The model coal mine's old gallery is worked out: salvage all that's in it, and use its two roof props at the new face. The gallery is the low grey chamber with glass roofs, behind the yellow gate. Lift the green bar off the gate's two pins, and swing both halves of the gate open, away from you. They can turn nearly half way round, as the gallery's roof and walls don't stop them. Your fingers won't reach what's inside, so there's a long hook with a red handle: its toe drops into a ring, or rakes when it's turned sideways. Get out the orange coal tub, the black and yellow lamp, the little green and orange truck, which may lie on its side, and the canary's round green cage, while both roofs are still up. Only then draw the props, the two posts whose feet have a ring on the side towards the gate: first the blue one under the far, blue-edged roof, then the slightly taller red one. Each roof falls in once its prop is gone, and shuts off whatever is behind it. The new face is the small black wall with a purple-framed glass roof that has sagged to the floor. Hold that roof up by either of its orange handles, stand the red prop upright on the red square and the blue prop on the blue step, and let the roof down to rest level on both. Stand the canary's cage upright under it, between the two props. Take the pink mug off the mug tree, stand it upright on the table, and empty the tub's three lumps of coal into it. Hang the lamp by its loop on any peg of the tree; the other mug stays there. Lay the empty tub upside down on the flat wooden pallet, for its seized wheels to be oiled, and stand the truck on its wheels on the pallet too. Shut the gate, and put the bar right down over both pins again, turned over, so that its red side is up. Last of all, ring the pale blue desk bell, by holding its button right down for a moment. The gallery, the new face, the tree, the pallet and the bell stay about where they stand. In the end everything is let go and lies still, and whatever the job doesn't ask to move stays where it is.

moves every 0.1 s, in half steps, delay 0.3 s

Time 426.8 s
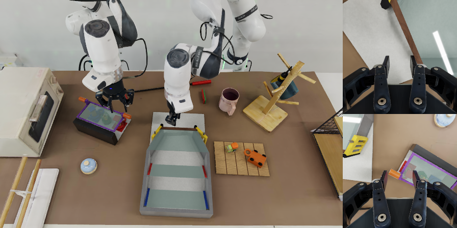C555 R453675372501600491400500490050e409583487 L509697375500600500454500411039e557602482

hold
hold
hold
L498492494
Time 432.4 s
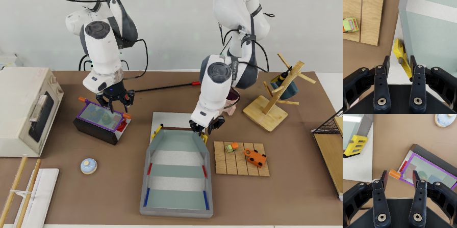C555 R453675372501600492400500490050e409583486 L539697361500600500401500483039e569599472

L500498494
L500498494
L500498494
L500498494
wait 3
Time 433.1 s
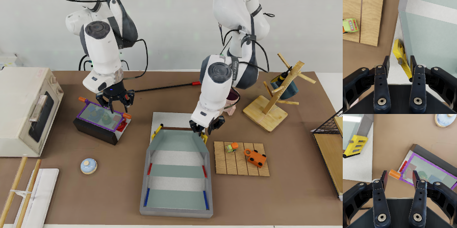C555 R453675372501600492400500490050e409583486 L539697360500600500401500483039e569599472

hold
hold
L502500504
L492500500500506500500
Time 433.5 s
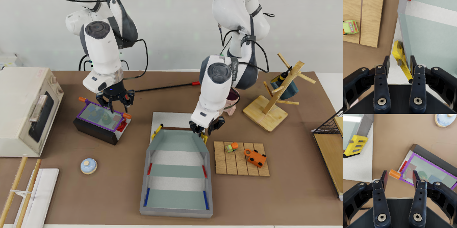C555 R453675372501600492400500490050e409583486 L539697359500600500401500483039e569600472

L480500498500514500500
L466498494500522500500
L456500490502528500500
L450502492502538500500
L450504492502544500500
L452504496502548500500
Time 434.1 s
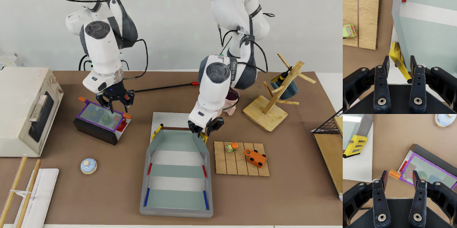C555 R453675372501600492400500490050e409583486 L536696358500600499400500492039e568601471

L452502502502550500500
L452500508502552500500
L456498514502552500500
L460496520502552498500
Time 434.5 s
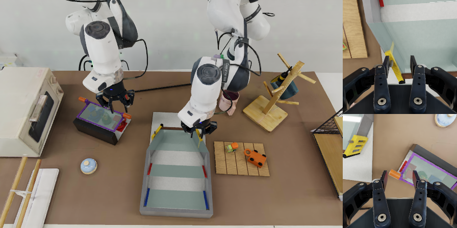C555 R453675372501600492400500490050e409583486 L529697357500600499401500516039e566603469

L464496524502552498500
L468496528500554496500
L474494532500554496500
L480494538498554494500
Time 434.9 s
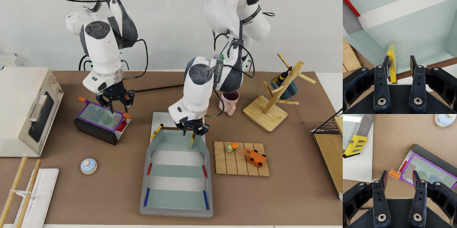C555 R453675372501600492400500490050e409583486 L522697359498600500409498541039e565604469

L482494544498554496500
L488494552498556496500
L492494556498554496500
L500494550498540498500
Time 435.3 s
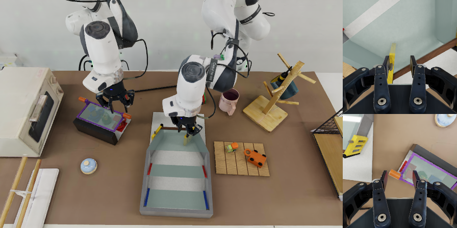C555 R453675372501600492400500490050e409583486 L517698362499600500423499564039e565604470

L504494550498534498500
L510494548498532498500
L512494548498530498500
L512494546496526498500
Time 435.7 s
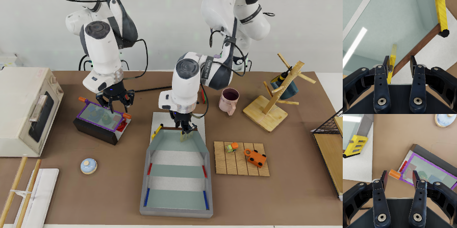C555 R453675372501600492400500490050e409583486 L514698366499600501439499579039e566602471

L514494544496524498500
L516494546496524498500
L518494548498526496500
L518494544498522496500
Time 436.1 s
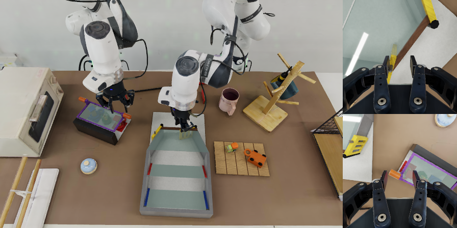C555 R453675372501600492400500490050e409583486 L514698369499600501450499587039e567600472

L516494538498516496500
L514494532496510496500
L514494528496506496500
L512494526496506496500
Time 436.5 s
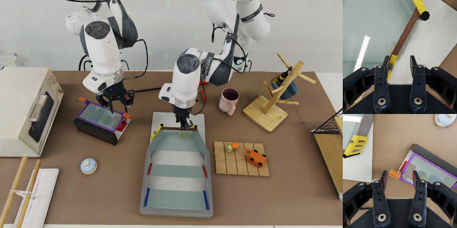C555 R453675372501600492400500490050e409583486 L515697371499600502459498591039e569599474

L512494526496504498500
L512494524496504498500
L512494524496504496500
L512494524496504496500
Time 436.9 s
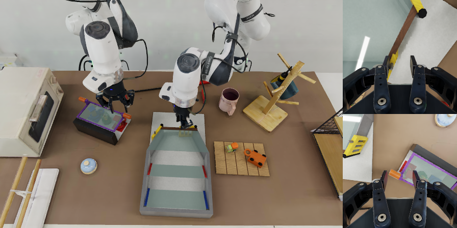C555 R453675372501600492400500490050e409583486 L515697372499600501459498591039e569598474

L512494524496504496500
L512494524496504496500
L512494524496504496500
L512494524496504496500
L510494524
L510494520
L508498514
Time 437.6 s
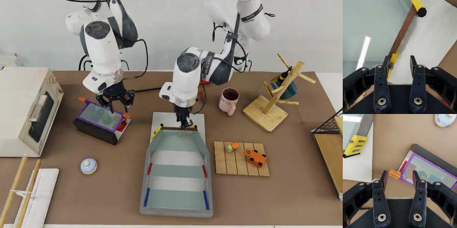C555 R453675372501600492400500490050e409583486 L515697372500600501461499592039e570598475

L504500510
L500504508
L498504508
L498504508
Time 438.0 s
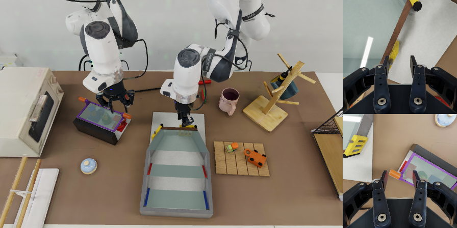C555 R453675372501600492400500490050e409583486 L517696374500600499462501592039e572596476

L498504508
R520508494500504500486 L498496502502498500540
R542516486502508500486 L498486498504498500540
R564528478504514500486 L500458496504498500540
R580536467506518500500 L502428494502498498537
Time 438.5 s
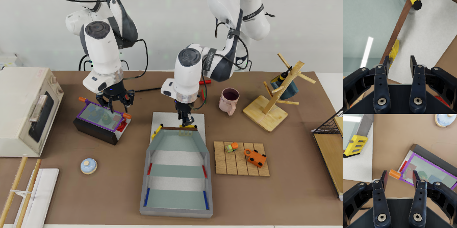C555 R453675372501600492400500490050e410583486 L517696374500600498461501592039e573595477

R578534461504516500500 L502420488502498498524
R580534455506516500500 L524430504500500498511
R582534455506518500500 L546448520
R576528457506518500500 L556468530
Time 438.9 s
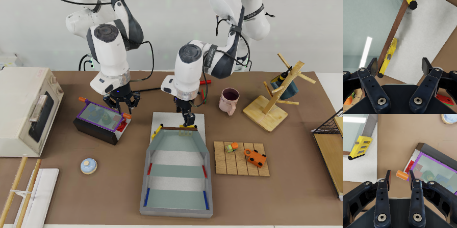C555 R461679372500600493400500495036e412585483 L517689375499600499461500592087e575593478

R576528459506518500500 L564488550
R576528461508516500500 L568500563502502498500
R576528461508516500500 L567508571502504500500
R558520466506514500500 L550508548
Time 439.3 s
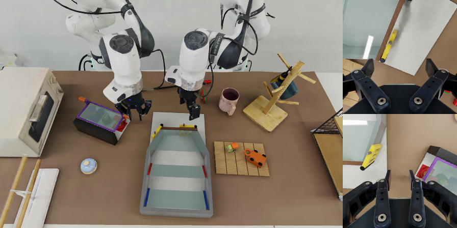C555 R471684368500600495400500502036e418589475 L523683379500600499462501592088e581589482

R560522466506514500500 L546510552500506502500
R562524466506514500500 L546512554498510502500
R572528467506516498500 L548514564498514502500
R558522470506514498500 L536510548498510502500
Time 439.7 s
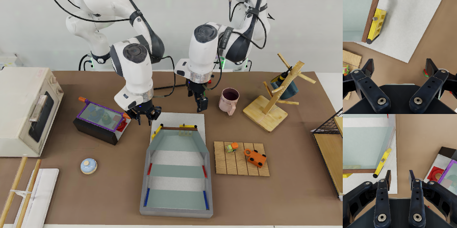C555 R479687364499600497400500507036e423594469 L531684389501600501465499594088e591584488

R542518476504510500500 L536508552498512504500
R524510480504508500500 L538508556498514504500
R514504486504506500500 L542510564498518502500
R510502490502506500500 L532506548498514504500
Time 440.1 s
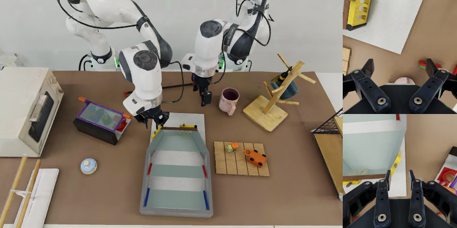C555 R486690362500600499401500511036e427598465 L536686399501600501471500596088e599582494

R510506490502506500500 L532504550498516504500
R508512490502506500500 L536506554498516504500
R508516490 L540508560498518504500
R508516490 L532504544498514504500
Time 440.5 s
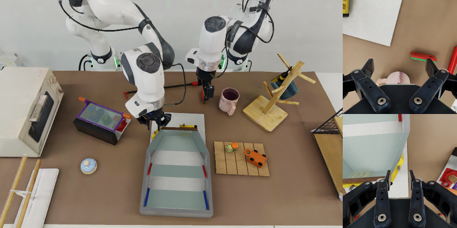C555 R487690361499600499401500512036e428599464 L541689410501600501478500597088e608581499

R508520490 L532502540498514504500
R508520490 L530498532498512504500
R510520488 L530500528498512504500
R510520488 L528498522498510504500
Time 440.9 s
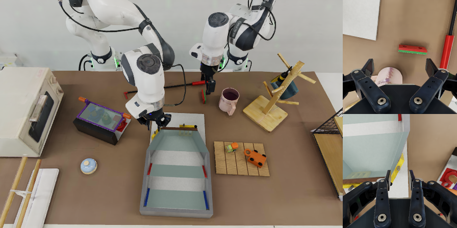C555 R487691361499600500401499512036e428599463 L545691420501600501485500599088e617581505

R510518488 L526496514498508502500
R510516488 L524494506498506502500
R510514486 L522492498498506502500
R510514486 L520492492
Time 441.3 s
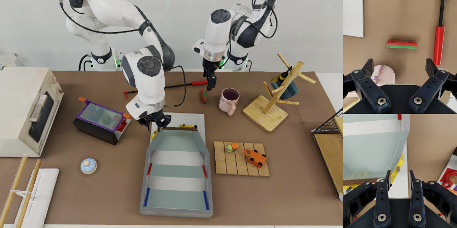C555 R486693362499600501401498512036e428600463 L548693428501600501492499600088e624582509

R510518486 L516490484
R510524486 L514490480
R510528486 L512488476
R508528488 L512488474
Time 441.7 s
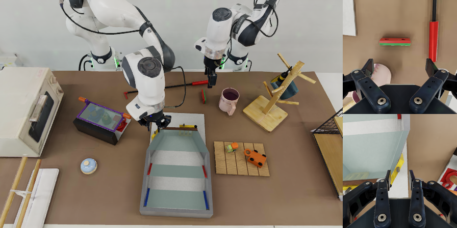C555 R487693362498600501401498512036e428600463 L549693431501600501494499600088e626582510

R508522488 L510488472
R508516490 L510488472
R508512490500506496500 L510488472
R508510490498506496500 L510488472
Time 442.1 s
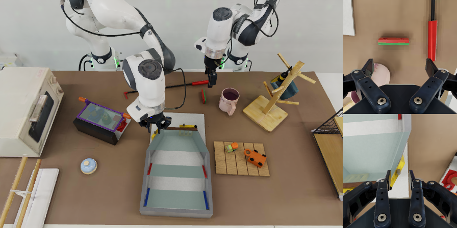C555 R487696361498600501401498512036e429601462 L550694431501600501494499600088e627582511

R506510490 L510488472
R506510490 L510488476
R504510492 L506490482
R504512494 L500492488
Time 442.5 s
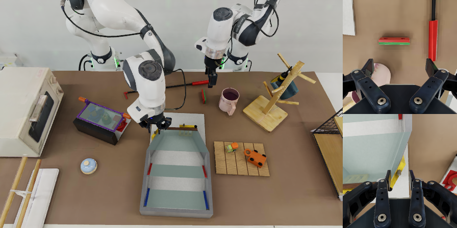C555 R487696361499600500401499512036e429601462 L551693430500600500494500600088e627582511

R504512494 L496494494
R504512494 L494494494
R504510494 L494494494
R504510494 L496494494
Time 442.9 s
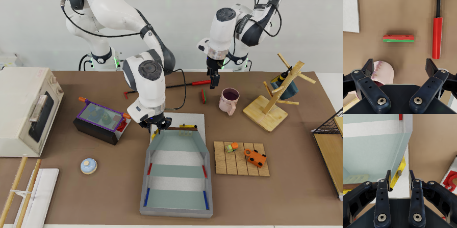C555 R487696361499600500401499512036e429601462 L551693428500600499494501600088e627582512

R504508494 L496494494
R504508496 L496494494
R504506496 L496494494
R504502498 L496494494
R504502498 L496496496
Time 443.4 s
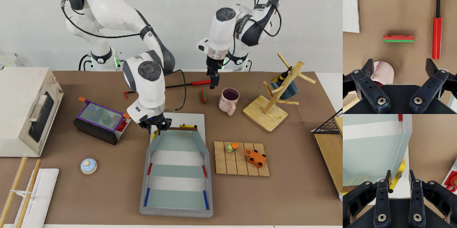C555 R487697360500600500401500514036e429601462 L551693428500600499494501600088e627582512

R504500498
R504500498
R504500498
R506500498
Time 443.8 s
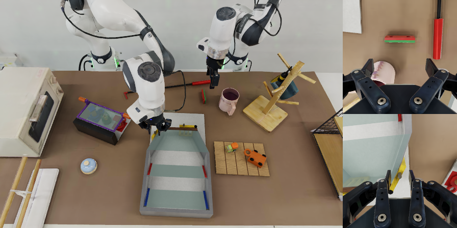C555 R487697360500600500401500514036e429601461 L551692428499600499494501600088e627582512

R506500498
R504500498
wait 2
L498502500
R504500498 L496502500
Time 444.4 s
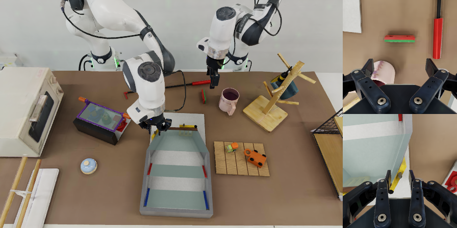C555 R487697360500600500401500514036e429601461 L551692428500600499494501600088e626582512

L496502500
hold
hold
hold
hold
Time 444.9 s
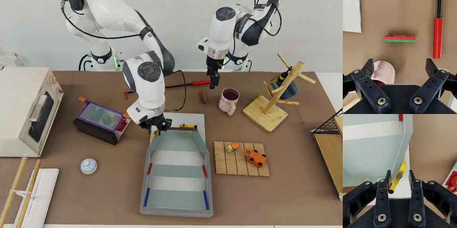C555 R488697360500600500401500514036e429601461 L551692428500600499494501600088e626582511

R512500494500492502500
R522500492500486502500
R534498488500476502500
R540500486502466502500
R540498486502456504500
R542498490502450504500
R542498496500444504500
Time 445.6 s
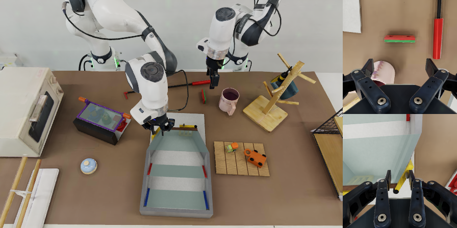C555 R492697359502600499400502507036e430603460 L551692428500600500494500600088e626582511

R538498500500442506500
R532498506500440508500
R530498510500440508500
R526498516498440508500
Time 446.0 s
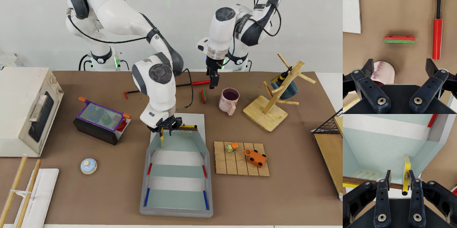C555 R500697359503600500401503483036e432607457 L551692428500600500494500600088e626582511

R524498520498440506500
R520498526498440506500
R516498530498440506500
R510498536498440508500
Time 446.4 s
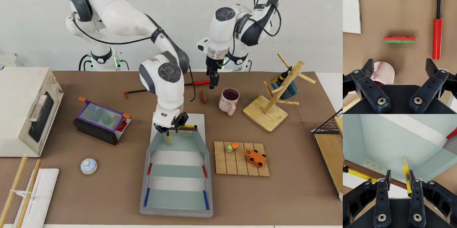C555 R507697362503600501412503453036e434608457 L551692428500600500494500600088e626582511

R504500540498442508500
R496500534498456508500
R492500540498460508500
R492500548500462506500
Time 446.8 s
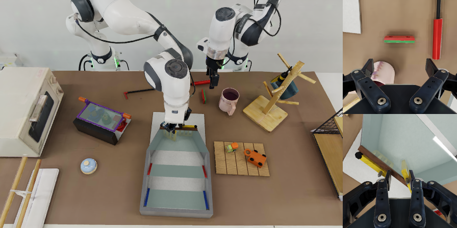C555 R511697365503600500425502434036e434608457 L551692428500600500494500600088e626582511

R492500554500462506500
R492498548498468506500
R486498540498472506500
R478498534496472506500
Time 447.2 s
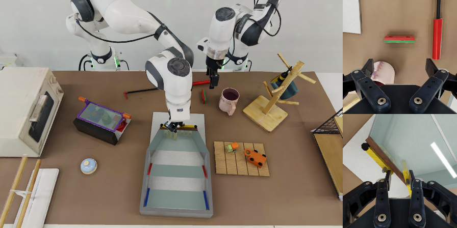C555 R511697368502600501437502422036e434607458 L551692428500600500494500600088e626582511

R474498530496472506500
R472496528496474506500
R472498524496480506500
R474498520496486506500
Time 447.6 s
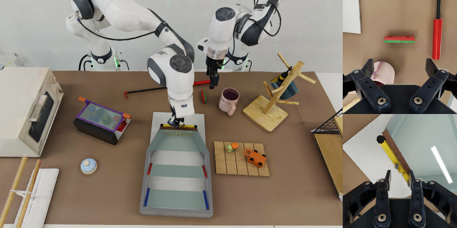C555 R513697372503600502447503415036e433605460 L551692428500600500494500600088e626582511

R474498516496490508500
R472498514498492508500
R472498514498492508500
R472498514498492508500
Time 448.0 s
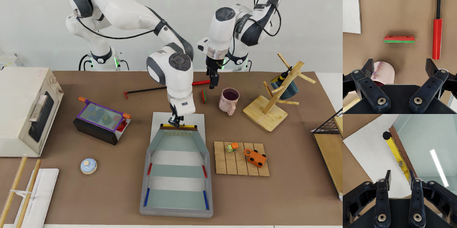C555 R513697373503600501451503413036e433604460 L551692428500600500494500600088e626582511

R472498514498492508500
R472498514498492508500
R472498514498492508500
R472498514498494508500
R472498514500496506500
R474498514500498506500
R474498514500498506500
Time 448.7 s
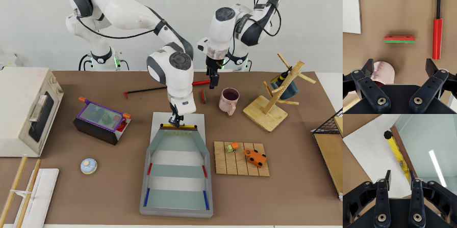C555 R513697373503600500453501412036e433604461 L551692428500600500494500600088e626582511

R474498512502500508500
R474498512502500508500
R474498512502500508500
R482494508502500508515
